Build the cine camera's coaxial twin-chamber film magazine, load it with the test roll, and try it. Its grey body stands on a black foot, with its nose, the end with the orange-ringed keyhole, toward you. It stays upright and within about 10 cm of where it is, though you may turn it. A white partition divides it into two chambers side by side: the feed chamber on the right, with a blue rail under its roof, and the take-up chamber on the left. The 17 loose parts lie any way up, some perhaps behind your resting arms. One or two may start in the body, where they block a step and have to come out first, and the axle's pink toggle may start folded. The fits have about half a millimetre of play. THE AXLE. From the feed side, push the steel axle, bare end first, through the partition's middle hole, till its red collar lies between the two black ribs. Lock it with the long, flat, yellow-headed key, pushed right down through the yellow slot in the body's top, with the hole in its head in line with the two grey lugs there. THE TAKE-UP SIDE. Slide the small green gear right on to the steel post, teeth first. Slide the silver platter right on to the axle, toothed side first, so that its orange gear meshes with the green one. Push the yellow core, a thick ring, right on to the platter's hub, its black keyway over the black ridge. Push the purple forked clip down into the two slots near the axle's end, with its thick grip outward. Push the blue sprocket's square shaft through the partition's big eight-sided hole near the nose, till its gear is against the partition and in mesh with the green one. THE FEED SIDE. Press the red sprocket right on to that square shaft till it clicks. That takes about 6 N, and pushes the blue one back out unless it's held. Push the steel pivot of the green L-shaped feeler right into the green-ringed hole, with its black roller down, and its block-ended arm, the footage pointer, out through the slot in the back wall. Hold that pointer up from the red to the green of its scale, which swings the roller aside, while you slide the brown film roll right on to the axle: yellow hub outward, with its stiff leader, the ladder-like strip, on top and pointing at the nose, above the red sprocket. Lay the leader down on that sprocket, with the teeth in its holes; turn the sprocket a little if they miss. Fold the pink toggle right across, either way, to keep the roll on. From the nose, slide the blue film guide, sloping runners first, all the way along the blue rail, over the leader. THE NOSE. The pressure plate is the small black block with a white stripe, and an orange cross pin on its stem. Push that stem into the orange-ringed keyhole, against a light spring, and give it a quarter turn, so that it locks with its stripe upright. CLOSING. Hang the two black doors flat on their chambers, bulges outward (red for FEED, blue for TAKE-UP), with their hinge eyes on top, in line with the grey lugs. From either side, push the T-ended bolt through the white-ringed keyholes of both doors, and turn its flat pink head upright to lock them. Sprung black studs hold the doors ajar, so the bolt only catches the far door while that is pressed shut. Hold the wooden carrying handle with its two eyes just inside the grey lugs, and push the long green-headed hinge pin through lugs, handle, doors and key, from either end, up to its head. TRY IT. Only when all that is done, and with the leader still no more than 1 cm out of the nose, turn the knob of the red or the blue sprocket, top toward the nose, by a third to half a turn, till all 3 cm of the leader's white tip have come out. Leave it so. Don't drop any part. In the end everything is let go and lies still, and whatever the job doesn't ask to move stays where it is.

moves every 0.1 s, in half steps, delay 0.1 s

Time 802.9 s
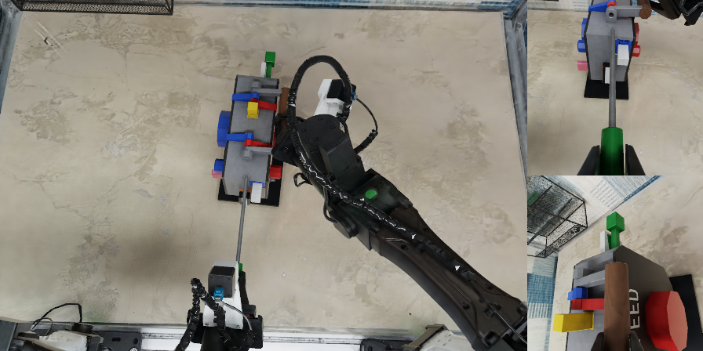C572 R507697333463554575576564492018 L489697269512552585599492491016

L497500520504504516490
L495502519504504516490
L495500517505504514490
L494498513505504512490
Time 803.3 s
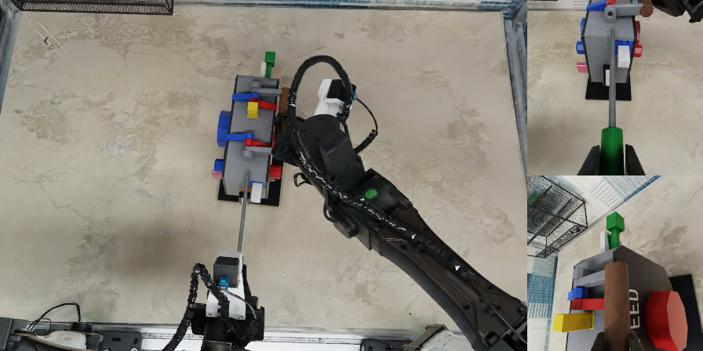C572 R507697333463554575576564492018 L490697272511553584599495490016

L494498509506504510490
L492498506506502510490
L491498504508502510490
L491498504508502510490
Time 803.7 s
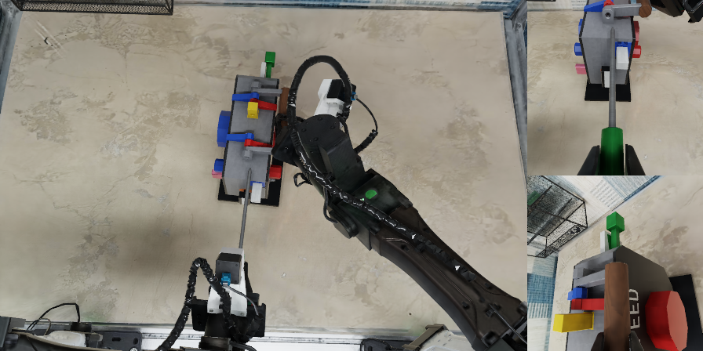C572 R507697333463554575576564492018 L490697272511553584599495490016

L491498504508502510490
L491498504506502510490
L491498504506502510490
L493496504504500507490
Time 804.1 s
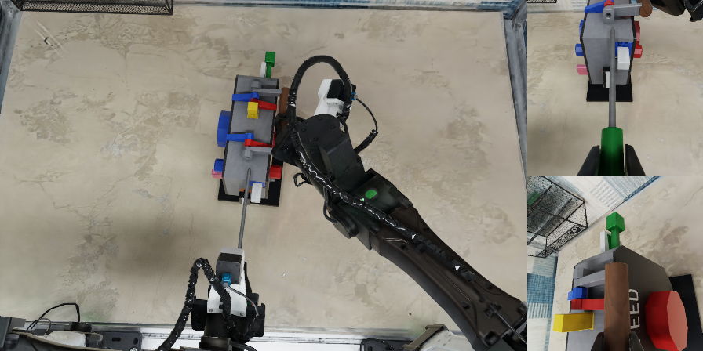C572 R507697333463554575576564492018 L489698272510553584599498489016

L495496503505500503490
L499496502
L501496502
hold
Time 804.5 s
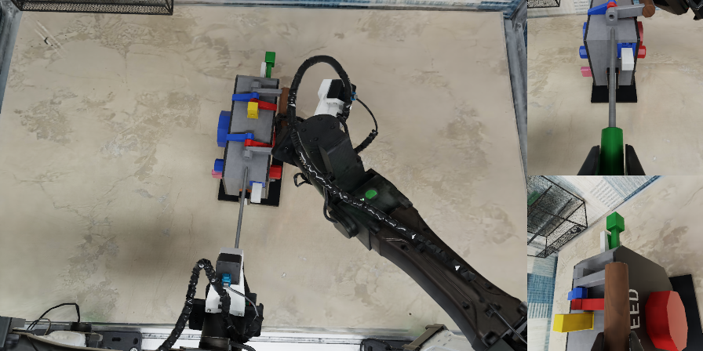C572 R507697333463554575576564492018 L488697273509552585599501489016

hold
hold
hold
hold
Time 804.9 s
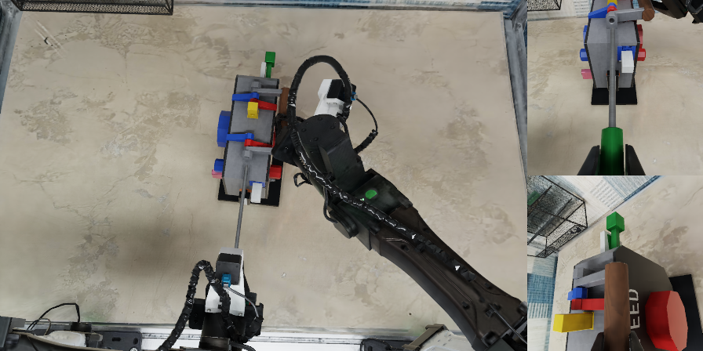C572 R507697333463554575576564492018 L489697273510551585599500489016

hold
R500498500499498502490
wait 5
R500498500498498501490
hold
hold
hold
hold
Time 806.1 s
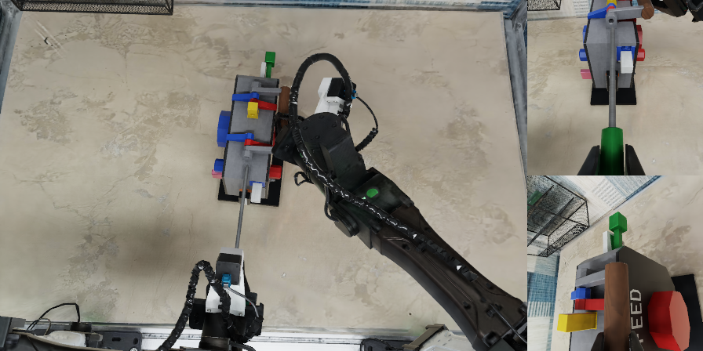C572 R507696333461554575576565492018 L489697273510551585599500489016

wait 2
R502504501
R502504501
R500504500
R500504500
R500504500
R500504500
R502504501
R502504501
R500504500
R500504500
R500504500
R502504501
R500504500
R500504500
hold
L500500506
R500504500 L499500510
R502504501 L500498516502500501490
R502504501 L500496515
L499492510
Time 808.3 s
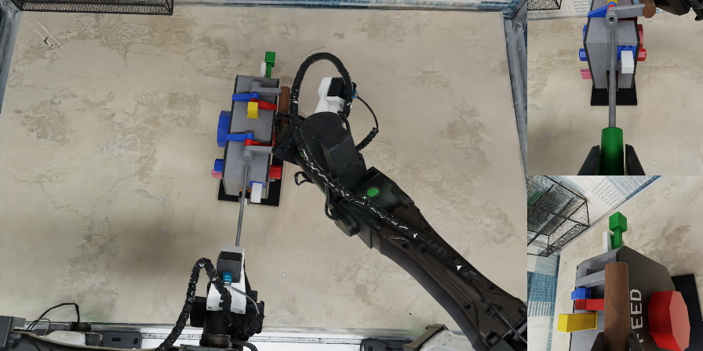C572 R507696333461554575576565492018 L489698274509551586599501490016

L500490506
L498490506
L497490505
L497490505
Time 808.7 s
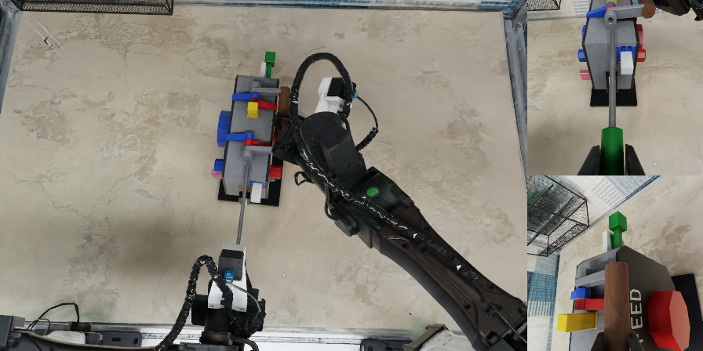C572 R507697333461554575576565492018 L489698274509551586599501489016

L497490503
L497490503
L498492501
L499494502
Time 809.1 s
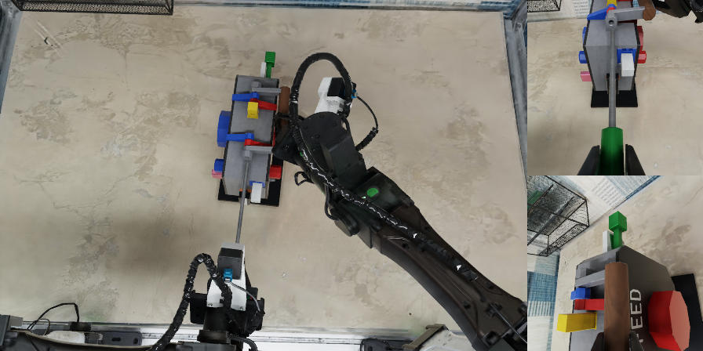C572 R507697333461554575576565492018 L489697275509551586599500489016

hold
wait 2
L501500502
L501500502502500499490
hold
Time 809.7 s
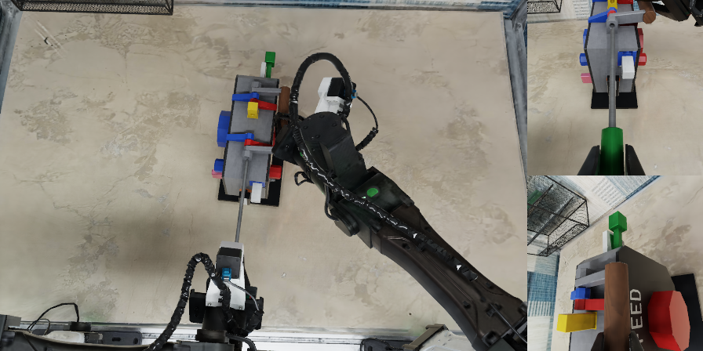C572 R507697333461554575576565492018 L489697275509550586599500489016

hold
L499502504
L499504510
L500502515
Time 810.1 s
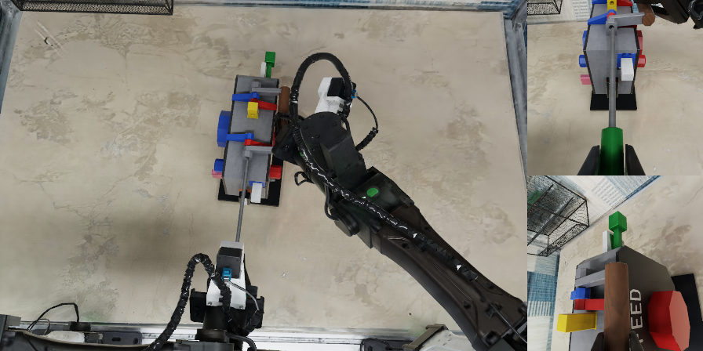C572 R507697333461554575576565492018 L489697276510549586599500489016

L502500515
L504500509
L503500505
hold
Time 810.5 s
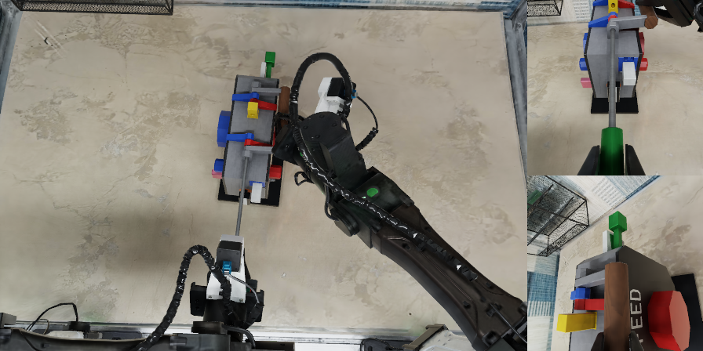C572 R507697333461554575576565492018 L489697278509549587599501489016

hold
hold
L501500504
L503502511
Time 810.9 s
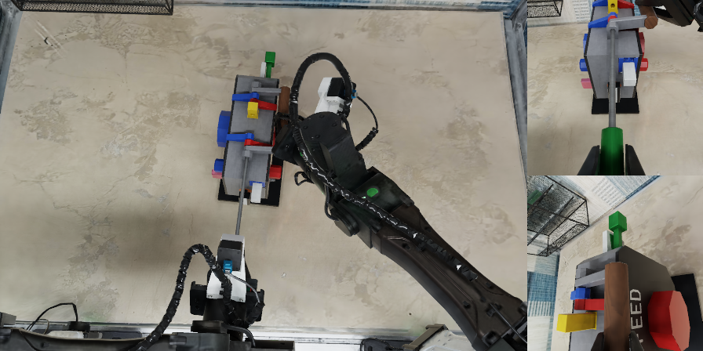C572 R507697333461554575576565492018 L489697278509549587599501489016

L505500514
L504500516
L504500509
L502500507
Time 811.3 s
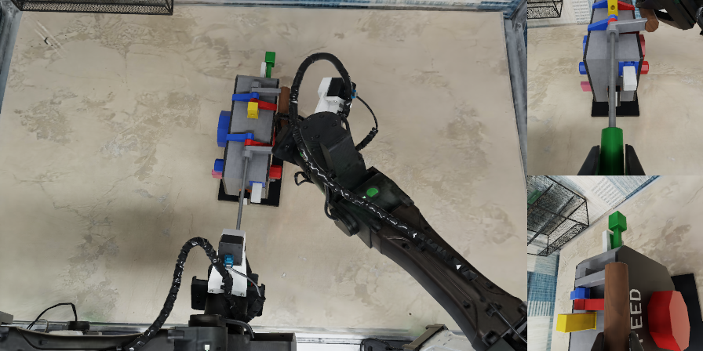C572 R507697333461554574576565492018 L489697280509549587599501489016

L503500503
hold
hold
hold
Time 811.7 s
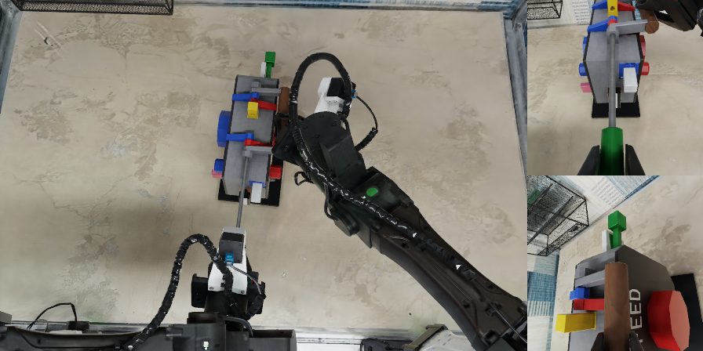C572 R507697333461554574576565492018 L489697281509549587599502489016

hold
hold
L502500507499500496490
L503500513
L504500516
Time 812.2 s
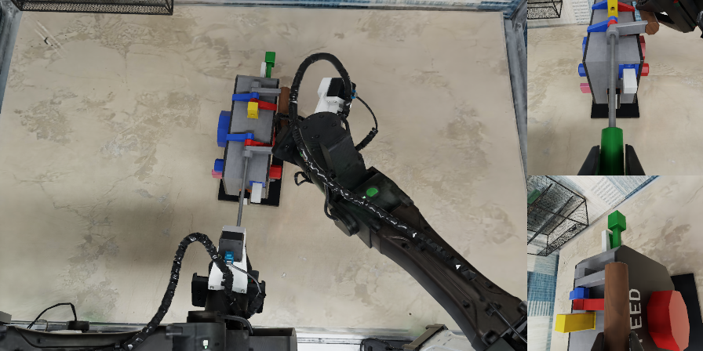C572 R507697333461554574576565492018 L489697282509549587599500489016

L503500513
L503500513
L503500513
L502500515
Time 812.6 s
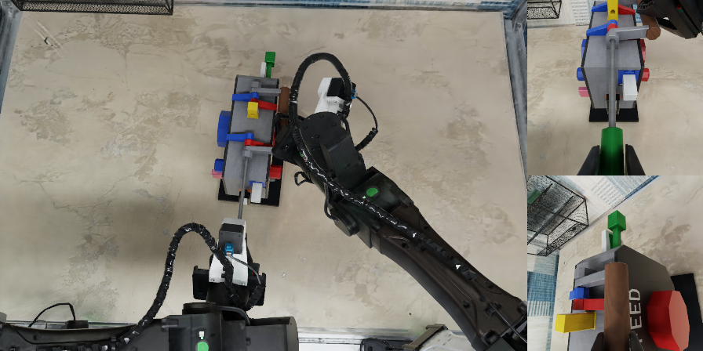C572 R507697333461554574576565492018 L490697284509549587599500489016

L501500511
L501500504
hold
hold
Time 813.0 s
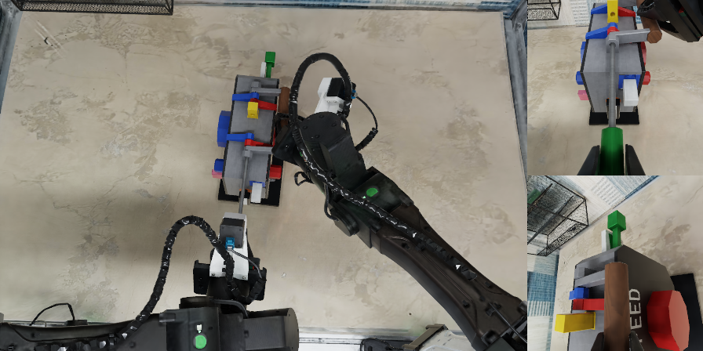C572 R507697333461554574576565492018 L490697285510549587599500489016

hold
L501500504
L502502509
L502500509
L502502507
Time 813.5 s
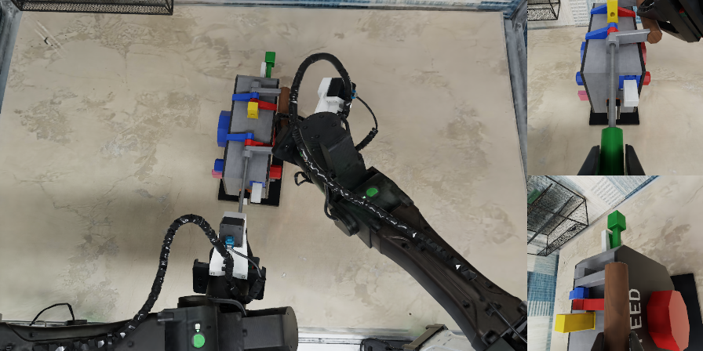C572 R507697333461554574576565492018 L490697286510549586599500489016

hold
hold
hold
hold
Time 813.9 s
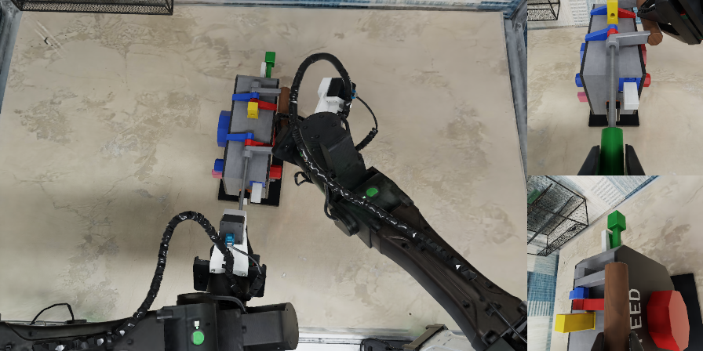C572 R507697333461554574576565492018 L490697286510549587599500489016

L502502509500500500509
L504502518
L505502526
L504500530
L505502528
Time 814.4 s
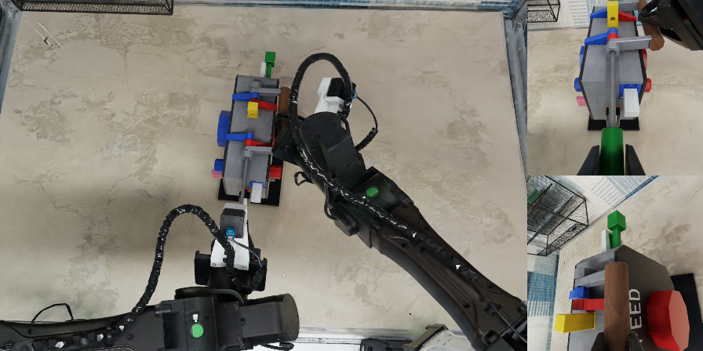C572 R507697333461554574576565492018 L490697290510549587599499489016

L503502526
L503502526
L504502522
L504502518
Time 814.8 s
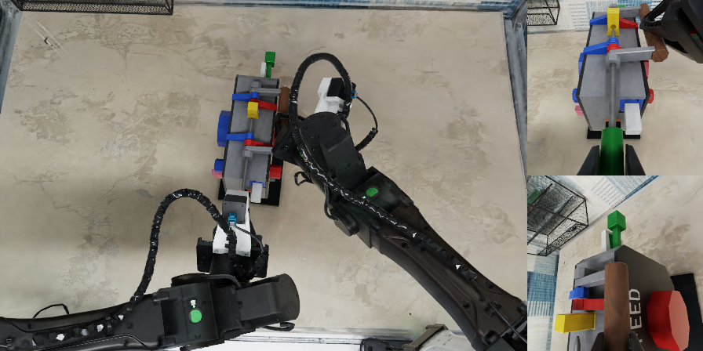C572 R507697333461554574576565492018 L491697294510549587599499490016

L504504516
L504504516
L504504518
L503504513
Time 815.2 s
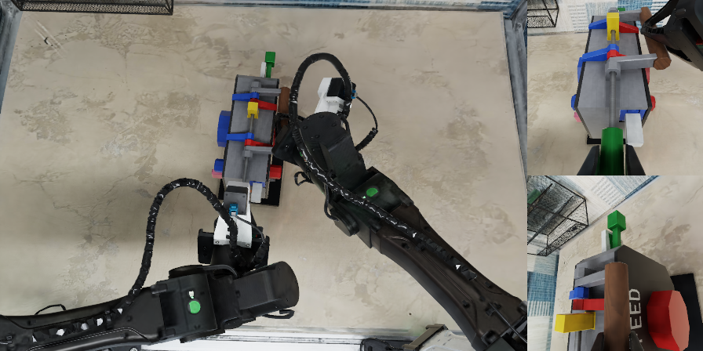C572 R507697333461554574576565492018 L491697297510549587599499489016

L502504507
L501504502
L502504501
L502504501
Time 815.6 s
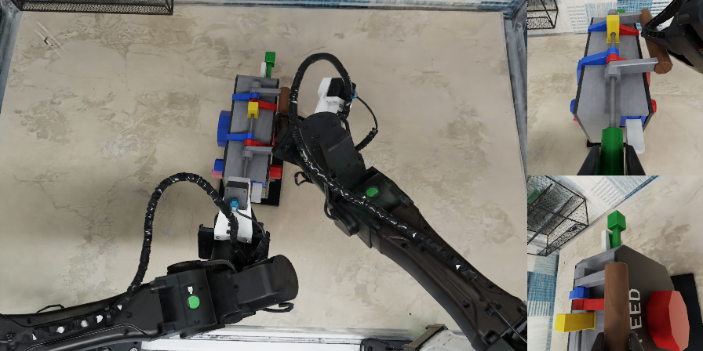C572 R507697333461554574576565492018 L491697298510549587599500489016

L502504501
L502506501
L502504499
L502504499
L502504499
